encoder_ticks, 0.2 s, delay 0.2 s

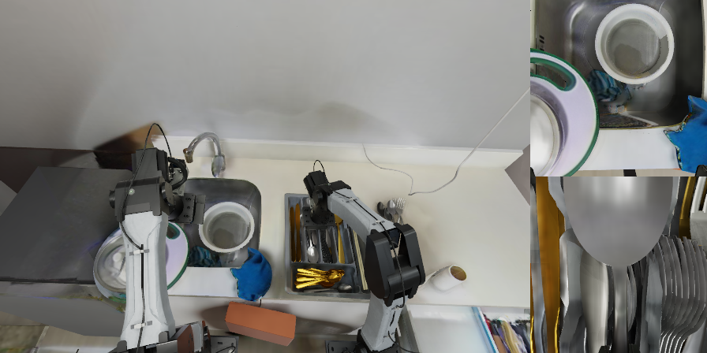R joints 19 112 85 -57 2 16, 371 -107 64, 12 1 -99, 5 -100 0, 12. L joints 13 78 98 -85 6 12, 274 277 293, 43 -1 -90, 0 -100 1, 92. Camera -69 72 877, 63 0 -78, 3 -100 3
2264,3318,3014,1403,2070,2232,12,2199,2933,3161,1079,2120,2186,92

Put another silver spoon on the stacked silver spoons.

2265,3326,3013,1413,2072,2231,0,2199,2933,3161,1079,2120,2186,92
